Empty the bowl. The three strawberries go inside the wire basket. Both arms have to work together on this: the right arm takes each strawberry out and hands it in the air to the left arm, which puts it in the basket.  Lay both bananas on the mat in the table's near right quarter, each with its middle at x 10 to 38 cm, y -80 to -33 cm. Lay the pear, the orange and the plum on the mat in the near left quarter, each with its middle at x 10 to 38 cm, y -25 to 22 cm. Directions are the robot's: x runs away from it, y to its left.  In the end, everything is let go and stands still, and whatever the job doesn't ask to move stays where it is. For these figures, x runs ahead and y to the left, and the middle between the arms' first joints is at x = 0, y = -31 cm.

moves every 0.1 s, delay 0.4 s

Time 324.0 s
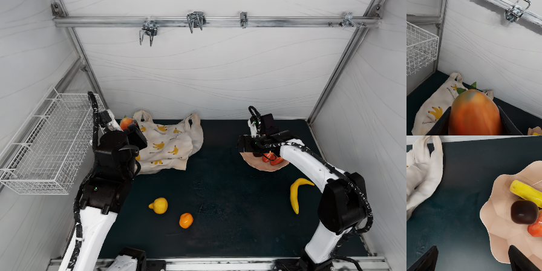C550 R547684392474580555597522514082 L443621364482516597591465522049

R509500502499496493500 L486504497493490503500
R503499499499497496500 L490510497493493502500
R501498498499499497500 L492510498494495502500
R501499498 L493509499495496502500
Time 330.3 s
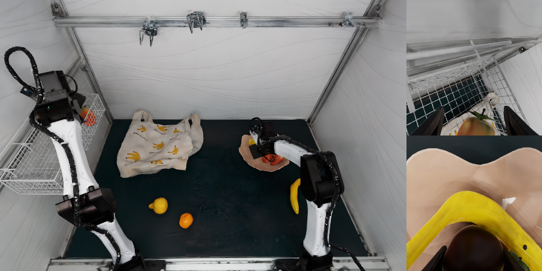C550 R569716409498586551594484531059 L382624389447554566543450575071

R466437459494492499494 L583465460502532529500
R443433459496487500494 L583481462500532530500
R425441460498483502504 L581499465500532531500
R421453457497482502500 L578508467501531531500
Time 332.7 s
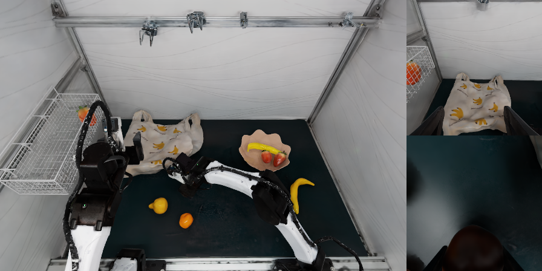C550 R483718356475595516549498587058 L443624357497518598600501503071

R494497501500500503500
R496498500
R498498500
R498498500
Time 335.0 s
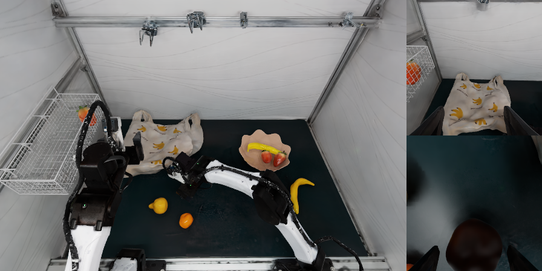C550 R484716356475596514548500588079 L443624357497518598600500503071

R576485536506484493500
R574489531505483492500
R572487530505482493500
R571485532506482494500
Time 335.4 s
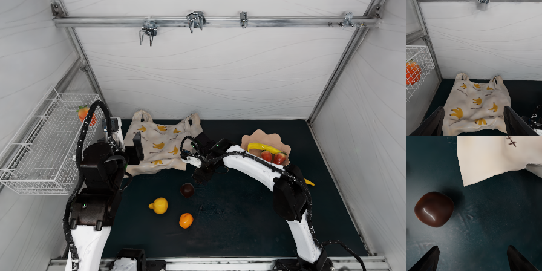C550 R498702367473594519543494590079 L443624357497518598600500503071

R572486532506482494500
R571486534506483495500
R568487535507483495500
R567491536506483495500
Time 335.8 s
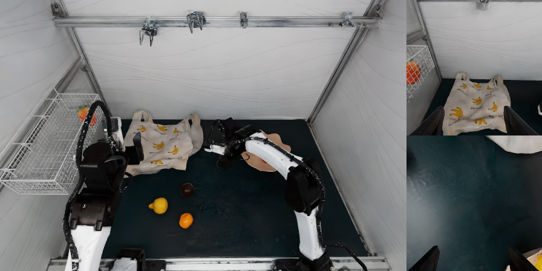C550 R526700383478595522534487593079 L443624357497518598600500503071

R562501533503485494500
R558510530500487494500
R545512522499491496500
R533508516499493497500
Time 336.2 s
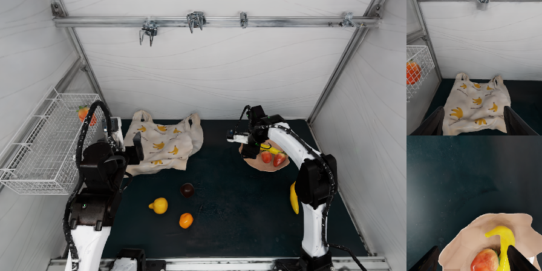C550 R550695397480594527525478594079 L443624357497518598600500503071

R516505505498494499500
R503503499498495499500
R497505493497495500500
R496506493497496500500
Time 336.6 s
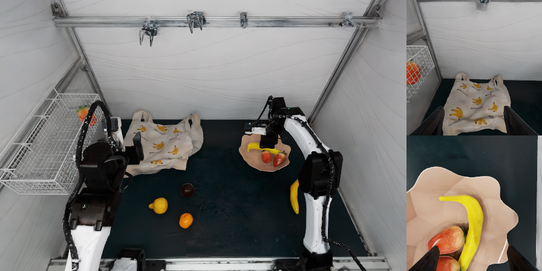C550 R571695410483594531519472594079 L443624357497518598600500503071

R496506494497497500500
R497506494497497500500
R497506494497498500500
R497505495498498500500
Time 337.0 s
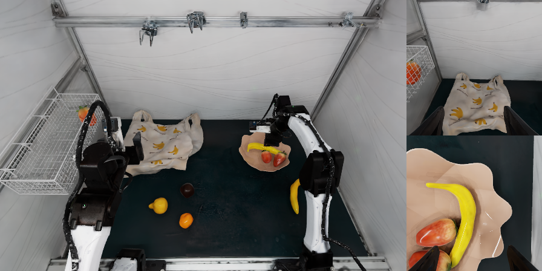C550 R574695412484593532517471594079 L443624357497518598600500503071

R498505497
R499505497
R500503498
R500503499
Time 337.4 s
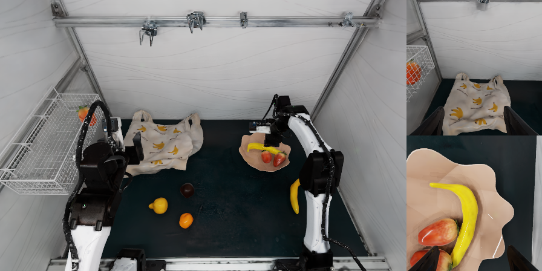C550 R574695411483594530515472595079 L443624357497518598600500503071

hold
hold
hold
R501509509502503498494
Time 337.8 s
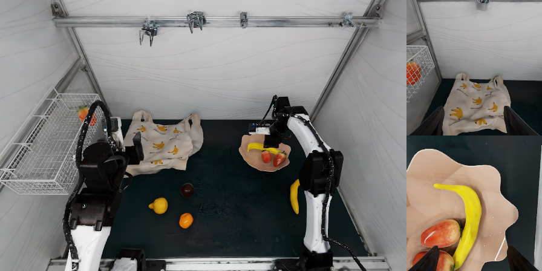C550 R573696410483594529514473595079 L443624357497518598600500503071

R503519517505505496494
R502532519504506495489
R503541519503507494489
R502539518502506495489
R502534517502505496489
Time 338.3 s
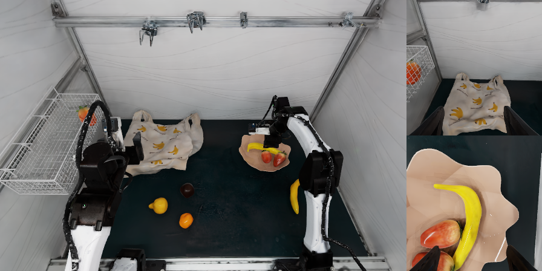C550 R573697411483594529514473595076 L443624357497518598600500503071

R502525515503504497490
R503520513503504497494
R503517510502503497500
R503517509501503498500
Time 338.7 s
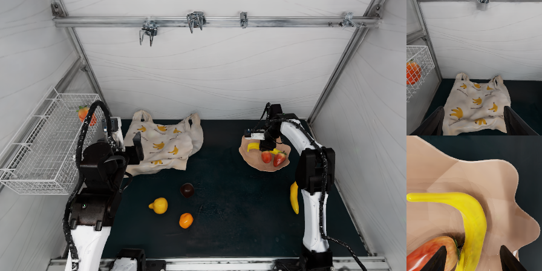C550 R572710414486595529515474595060 L443624357497518598600500503071

R504512506501503498500
R504507505501503498500
R505503503501503498500
R505503503500503498500
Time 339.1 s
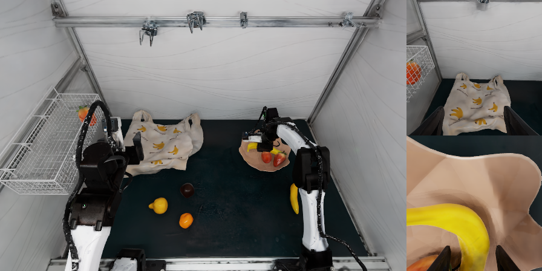C550 R571717416487595529515473595052 L443624357497518598600500503071

R505503502500503498500
R505503502500503498500
R505502502500503498500
R504502501
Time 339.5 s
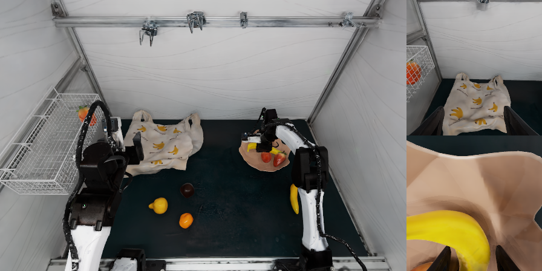C550 R571719417487595530515472595052 L443624357497518598600500503071

R503501501
R503501500
R502501500
hold
hold
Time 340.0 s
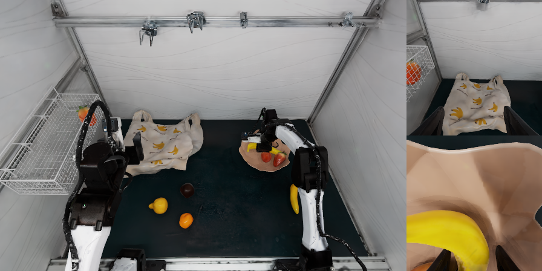C550 R572719418489595530517472594052 L443624357497518598600500503071

R501500500500500499494
R501500500500500499494
R501500500500500500489
R500500500500499500489
R499499500500499500489
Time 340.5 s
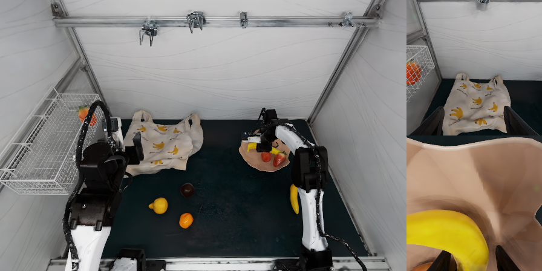C550 R572720418489595530518472594051 L443624357497518598600500503071

R499498500500499500489
R499498499500499500489
R499499498499499500489
R505489495498498500489
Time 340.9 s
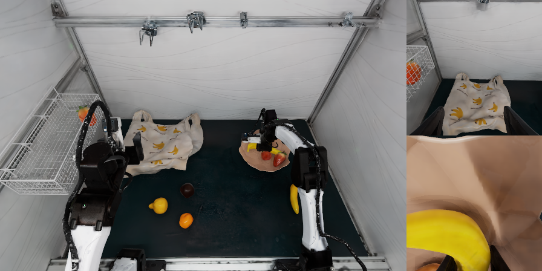C550 R572720418490595530518472594038 L443624357497518598600500503071

R511480492496498501489
R521459498501500500494
R530442506506503500494
R522431493516510497494
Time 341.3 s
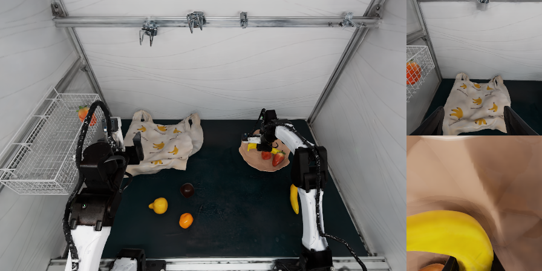C550 R572720417490595529518473595030 L443624357497518598600500503071

R510421477524515494504
R491424450529519491500
R472425445536520491500
R465447440538522492500
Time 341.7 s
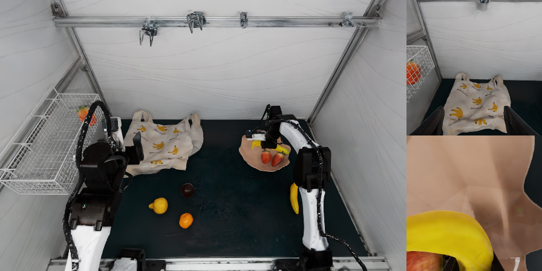C550 R578714417492596528519474595029 L443624357497518598600500503071

R468467438538524493500
R471492441536523496500
R471506444536521498500
R475522460529515501500
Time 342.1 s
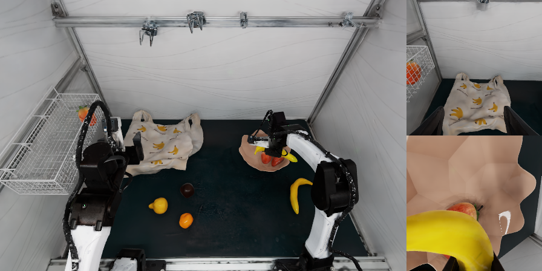C550 R575698395508590544526456586029 L443624357497518598600500503071

R480532474523511503500
R490527493517508505500
R496525501512506504500
R499518504508504504500
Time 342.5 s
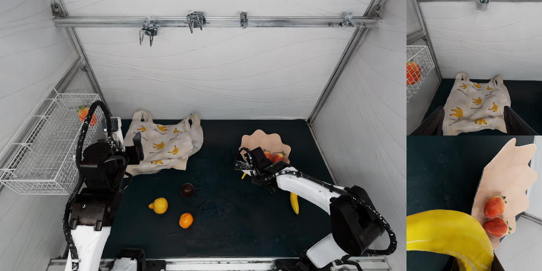C550 R562703369523576561527435571029 L443624357497518598600500503071

R500513503506502503500
R499505503506502503500
R499499504506502503500
R499495504506502503500
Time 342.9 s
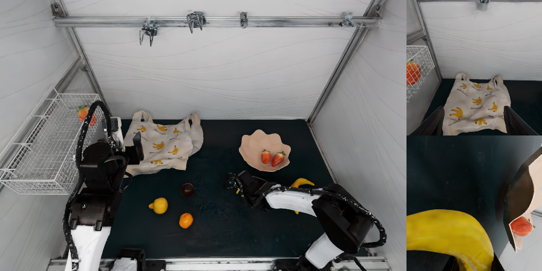C550 R560716362527571565528429565029 L443624357497518598600500503071

R499494504506502502500
R500495503505502502500
R500495502505502502500
R500496502504501502500
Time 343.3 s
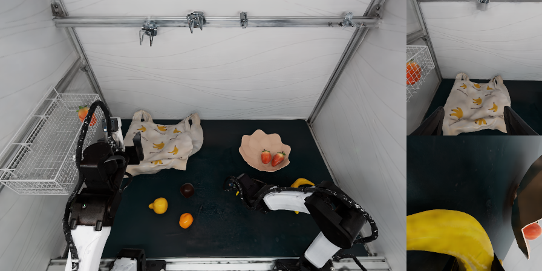C550 R560720362527570566529429564029 L443624357497518598600500503071

R500497501503501501500
R499496501
R499496501
R499497501
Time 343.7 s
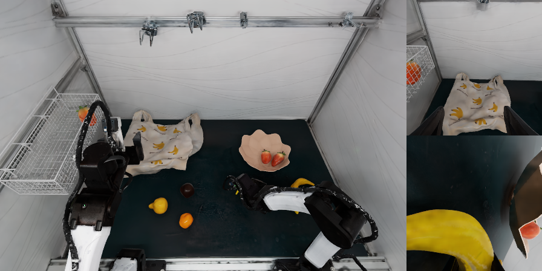C550 R560720363528569567530428562029 L443624357497518598600500503071

R500497501
R500498501
R500498501
R500498500
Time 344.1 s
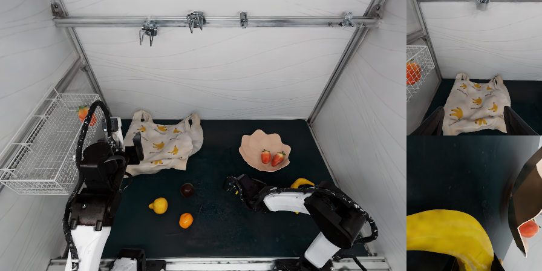C550 R560720363528568568531426560029 L443624357497518598600500503071

hold
hold
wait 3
R502501497499500499540
R504502495498500498540
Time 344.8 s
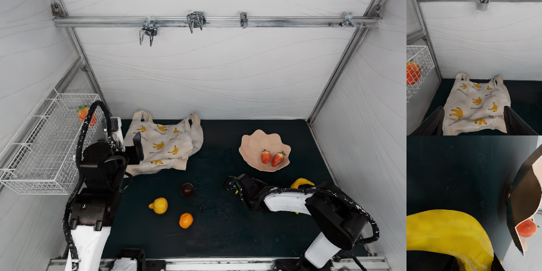C550 R559719363527567569531426560029 L443624357497518598600500503071

R507493487496502497524
R509486479495504497500
R508469481497514503500
R506455488500523510500
R509456505505535516500
